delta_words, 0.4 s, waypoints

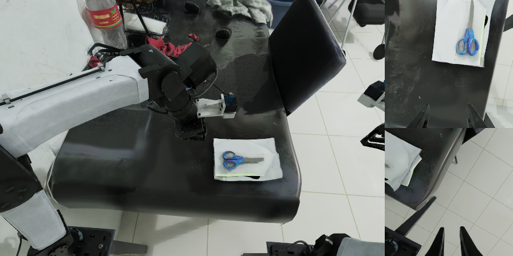R 407 422 226, -16 95 29, 89 1 46, 21. L 7 453 278, 34 94 6, 7 3 -100, 46. Camera 615, -3 84 54, 100 3 0

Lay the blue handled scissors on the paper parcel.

R right 0 tipaway 0 open 1 L left 23 up 9 near 14 tipnear 2 cw 3 open 1
